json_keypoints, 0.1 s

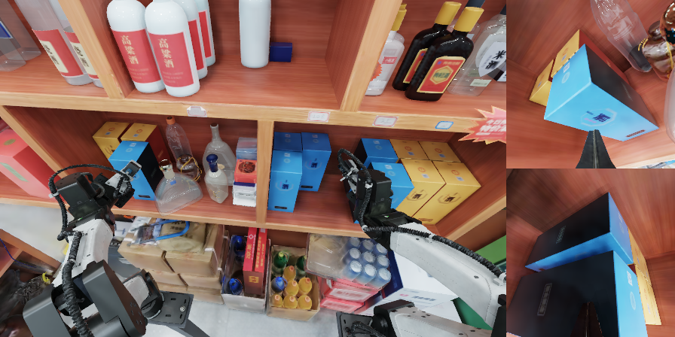R 361 -300 207, 86 -38 -34, 7 -58 81, 0. L 299 463 213, 94 15 -31, -12 -70 -70, 0. Camera -107 12 734, 68 7 -73, 11 -99 0
{"right": {"points": [257.6, -254.8, 248.6, 360.0, -294.5, 199.3, 361.5, -306.0, 215.6]}, "left": {"points": [186.3, 444.9, 250.0, 297.8, 456.1, 206.1, 300.2, 470.2, 220.2]}}

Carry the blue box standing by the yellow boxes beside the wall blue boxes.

{"right": {"points": [256.8, -267.9, 286.8, 357.1, -315.1, 239.7, 357.6, -326.3, 256.3]}, "left": {"points": [186.1, 445.0, 250.1, 297.7, 456.2, 206.1, 300.0, 470.3, 220.1]}}
